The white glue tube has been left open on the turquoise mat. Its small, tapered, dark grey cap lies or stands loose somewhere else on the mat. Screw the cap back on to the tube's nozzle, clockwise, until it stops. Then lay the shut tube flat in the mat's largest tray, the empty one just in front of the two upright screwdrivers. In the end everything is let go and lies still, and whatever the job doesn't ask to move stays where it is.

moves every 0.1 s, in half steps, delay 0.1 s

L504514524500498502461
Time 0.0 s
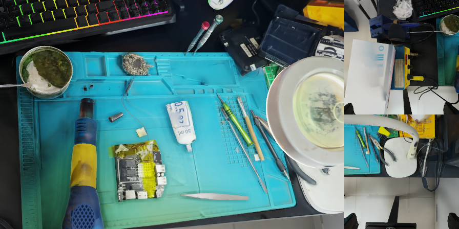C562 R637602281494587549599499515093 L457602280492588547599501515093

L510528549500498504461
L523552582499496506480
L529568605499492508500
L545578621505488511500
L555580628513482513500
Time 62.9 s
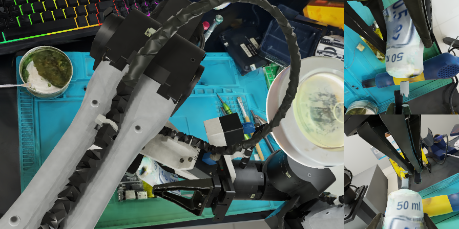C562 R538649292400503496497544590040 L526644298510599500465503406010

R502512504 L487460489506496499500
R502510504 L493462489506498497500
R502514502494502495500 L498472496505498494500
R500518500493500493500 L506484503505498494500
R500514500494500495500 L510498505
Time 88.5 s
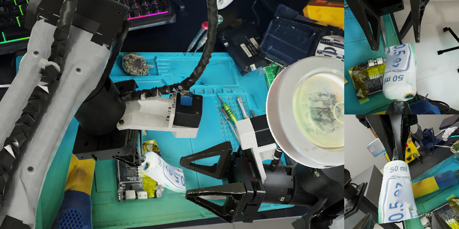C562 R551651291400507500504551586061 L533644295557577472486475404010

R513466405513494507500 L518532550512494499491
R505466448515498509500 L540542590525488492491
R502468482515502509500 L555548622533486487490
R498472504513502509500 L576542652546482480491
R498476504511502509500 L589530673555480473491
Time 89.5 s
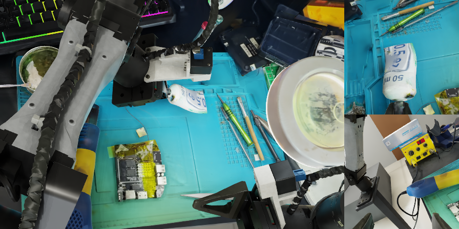C562 R554647277400504497500547588061 L547662332568574506501507400010

R498494498 L581522602528498474491
L573516583524498476490
L566506570524500478490
L552496549520502482490
L543488536518502484490
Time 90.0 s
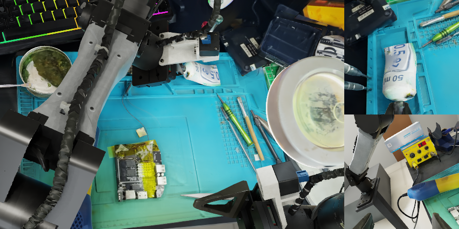C562 R554646277400503497499545589061 L557672347573567515506516402010

L534482525513504487491
L530478519513504487490
L529480515511504489491
L527482511509504491490
L525484508509504491490
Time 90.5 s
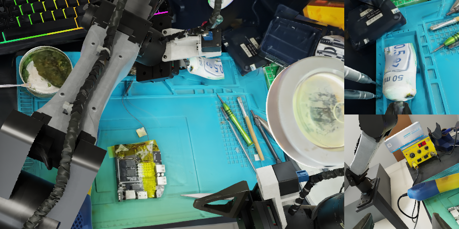C562 R554646277400503497499546589061 L558672350574565518507519402010

L525484508509504491490
L523486508509504491490
L518490506507504495490
L510494505
L502496504
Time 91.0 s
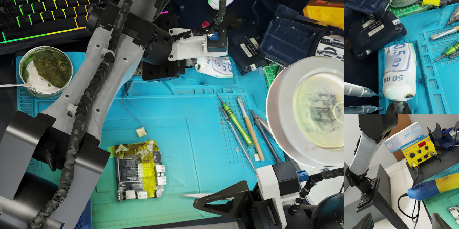C562 R554646277400503497499546589061 L561670351577562518506522403010

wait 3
L494508499
L490514497
L490522495
L491530493
L494522495
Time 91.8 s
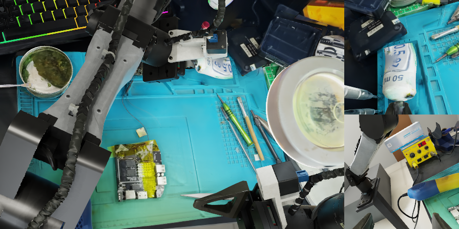C562 R554646277400503497499546589061 L562672350577561518506522403010

L496516498
L496518496
L495520493
L494516495
L494514495
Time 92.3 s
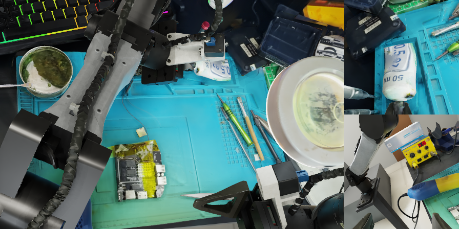C562 R554646277400503497499546589061 L562673351577561519506523403010

L495514493
L495514493
L495514493
L494512495
L496506498
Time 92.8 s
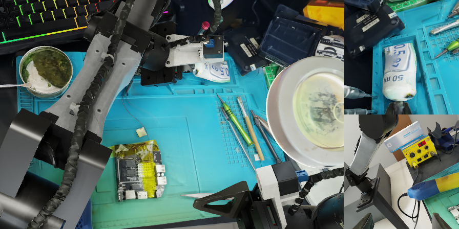C562 R554646277400503497499546589061 L562674350577561519506523403010

L496504498
L496504498
L496504500
L496504500
L494504499
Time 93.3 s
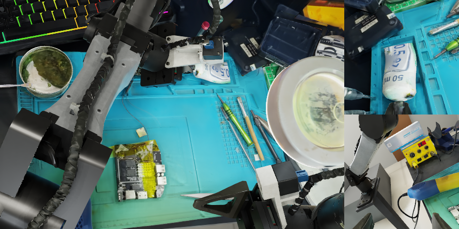C562 R554646277400503497499546589061 L562675350578560518505523403010

L496504500
L496504500
L496504500
L496504500
L496504500
L496504500
L496504500
L496504500
L496502500
hold
hold
L498502502500498502515
L498500502500498502515
L498500502500498502513
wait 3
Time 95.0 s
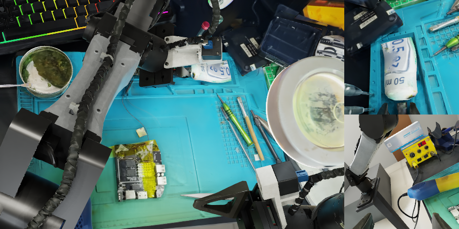C562 R554646277400503497499546589061 L561675350577562518505522403024

L494494497
L488488497
L474478494
L463468491
L455448484
L453430482
L464420481504502496500
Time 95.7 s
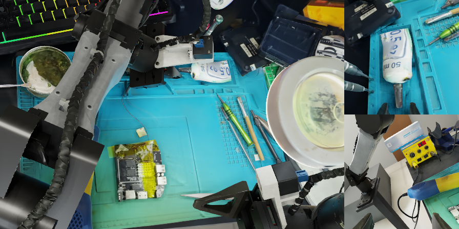C562 R554646277400503497499546589061 L555674348575564517506519402024

L475412484509504495500
L493422491511506493500
L504436496511506491500
L510450501511506491500
L512456501511506491500
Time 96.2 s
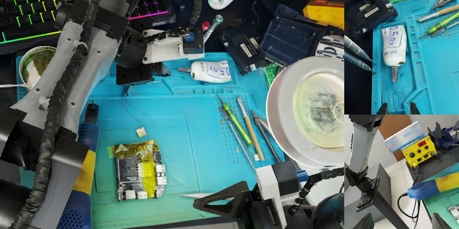C562 R554646277400503497499546589061 L549668345574565517507518402024

L512454503511506491500
L512454503511506491500
L512456503511504491500
L510460503509504491500
L510472503507502493500
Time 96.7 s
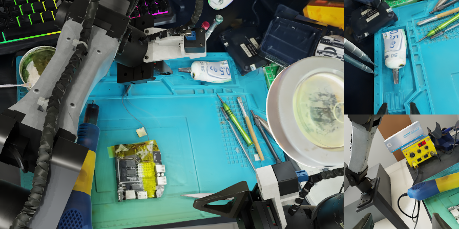C562 R554646277400503497499546589061 L550665345575564517506520402024

L506490503
L504504502
L502508500
L500508500
L500508498
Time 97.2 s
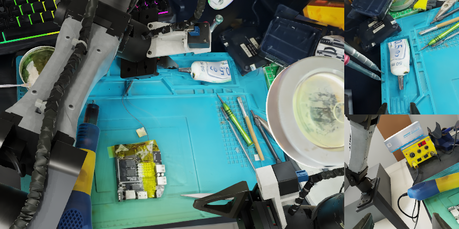C562 R554646277400503497499546589061 L551661346577561519505523403024

L500508498
L500508498
L500508500
L500506500
L500506500
L500506500
L500506500
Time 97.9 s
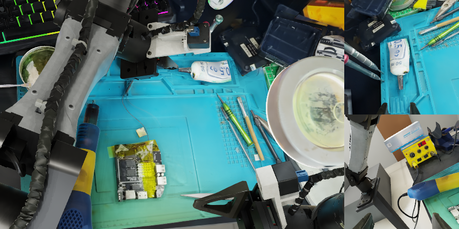C562 R554646277400503497499546589061 L551662345577561519506523403024

L500506500
L500506500
L500506500
L500506500
L500506500
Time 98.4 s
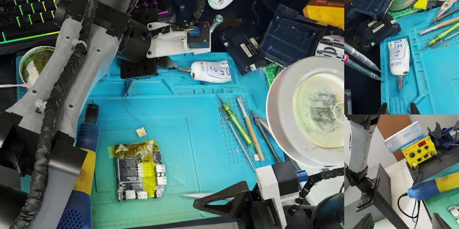C562 R554646277400503497499546589061 L551662345577561519506523403024

L500506500
L500504500
L500504500
L500504500
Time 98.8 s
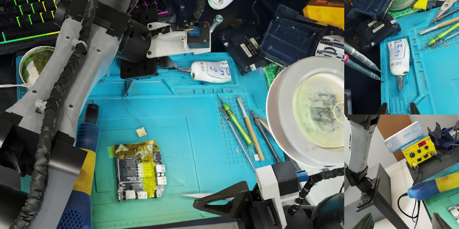C562 R554646277400503497499546589061 L551662345577561519506523403024

L500504500
L500504500
L498504500
L498504500
L500504500
done
